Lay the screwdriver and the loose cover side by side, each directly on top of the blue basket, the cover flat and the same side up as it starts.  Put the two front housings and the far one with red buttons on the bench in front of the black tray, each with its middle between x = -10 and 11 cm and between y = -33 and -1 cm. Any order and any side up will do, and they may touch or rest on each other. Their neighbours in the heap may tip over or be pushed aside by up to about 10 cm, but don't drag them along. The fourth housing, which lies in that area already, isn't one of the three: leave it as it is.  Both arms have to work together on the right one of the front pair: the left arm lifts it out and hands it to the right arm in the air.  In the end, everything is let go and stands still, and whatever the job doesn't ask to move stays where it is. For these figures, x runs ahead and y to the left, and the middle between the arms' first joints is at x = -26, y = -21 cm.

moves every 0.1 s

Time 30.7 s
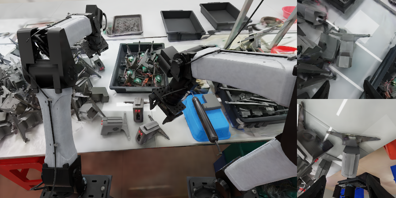C551 R505615325464593495560520423067 L431610414471582550577490563056

hold
L500498500
L500497501
L500497501
L500497501
L500497501
L501497501
L500497501
L500497501
L500497501
L500497501
L500497501
L500497501
L500497501
L500498501
R508493502502497495500 L497506504
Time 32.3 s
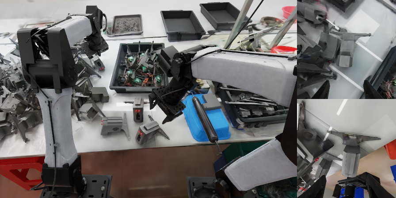C551 R505614325463593495561520423067 L431610414471582550577490563056

R516485503504493490500 L494514507500500500500
R531473505508487481500 L492521509
R544467505510482473500 L491529511499501500500
R560463502510480468500 L495527509
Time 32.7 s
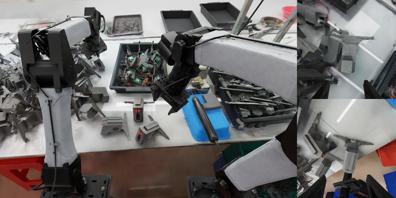C551 R510604329475597501571519432067 L428613416470581550577490563056

R571462500510478466500 L499521507
R582465496509479469507 L500521510
R587466494509480473507 L499524515502501499500
R588469493508481480510 L497531518
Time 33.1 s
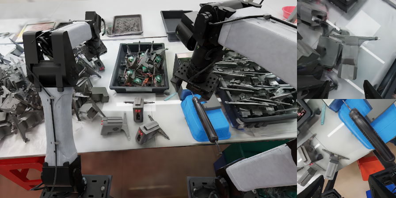C551 R533593331498599511583508445075 L427618418469581550577491563056

R585472494508481484507 L495534519503501499500
R581475496507481488510 L497525515
R576477497506480489506 L500515511503502499500
R571477499506479491509 L502509508
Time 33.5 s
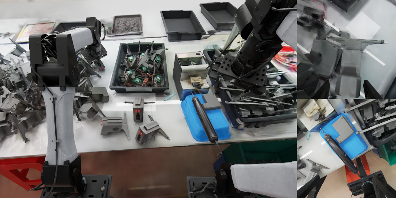C551 R561584329507598520588503452087 L425623421469580551577490563056

R566478500506478492506 L504509505
R551482501505479494506 L504511503
R536486502504480495500 L503511502
R516494504502483497500 L503512501
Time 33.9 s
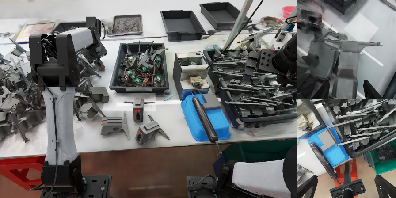C551 R579578328510596527593500463094 L426622423470579553577488562056

R504499505500487499500 L502512499
R499502505500492500500 L501510498
R499501505500495500500 L501506498
R499501504
